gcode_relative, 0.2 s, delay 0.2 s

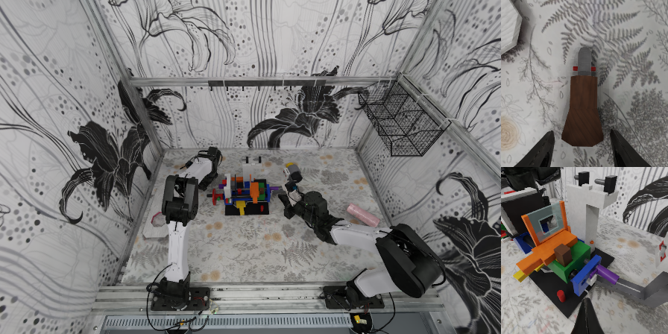R 336 -68 142, 72 60 -35, 64 -77 -1, 0. L 486 290 32, 22 34 -92, 84 -54 0, 54. Camera -129 58 895, 64 0 -77, -1 -100 -1

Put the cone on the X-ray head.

T2 G91 G1 X0.0 Y0.0 Z0.0 A0.0 B0.0 C0.0 S0.0
